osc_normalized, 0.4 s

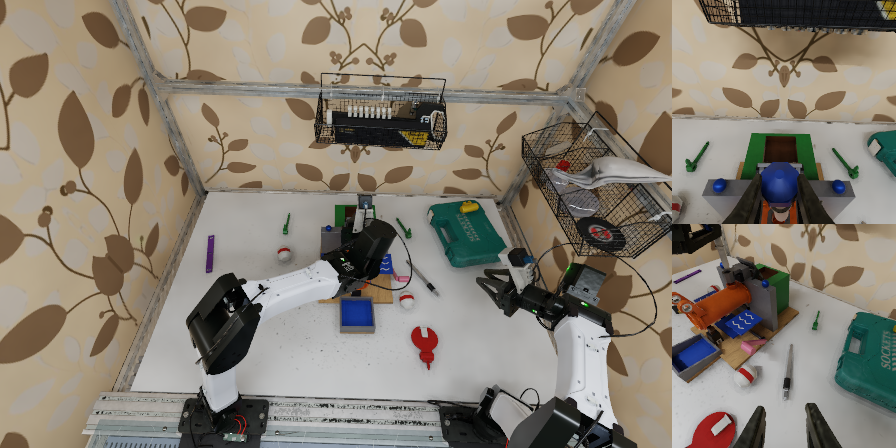R 272 -302 216, 70 59 -41, 65 -76 0, 29. L 412 -5 257, 97 3 -24, 3 -100 1, 25. Camera -128 51 879, 64 1 -77, 3 -100 1

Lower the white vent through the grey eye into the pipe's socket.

[0.000, 0.000, 0.000, 0.000, 0.000, 0.000, 0.38, -0.001, 0.000, 0.005, 0.004, 0.006, -0.008, 1.00]
